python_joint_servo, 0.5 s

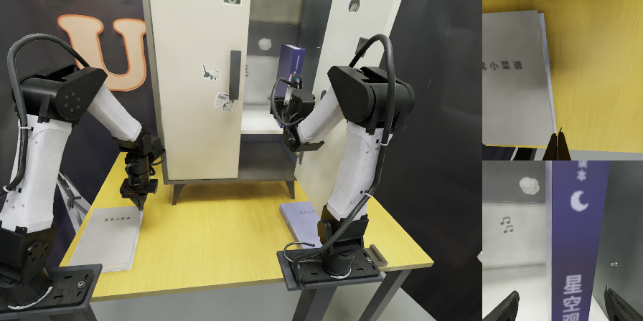R joints 7 95 40 65 19 -4, 467 -307 444, 96 -20 17, -21 -98 2, 76. L joints -24 122 67 -38 -3 -24, 313 182 123, -2 7 -100, 0 -100 -7, 0. Camera -320 -17 683, 84 -15 -52, -14 -99 7
right.servo_j([0.118, 1.663, 0.693, 1.141, 0.328, -0.078])
right.gripper.move(0.076)
left.servo_j([-0.417, 2.132, 1.173, -0.666, -0.046, -0.413])
left.gripper.move(0.000)

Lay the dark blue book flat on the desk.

right.servo_j([0.094, 1.750, 0.819, 1.120, 0.298, -0.061])
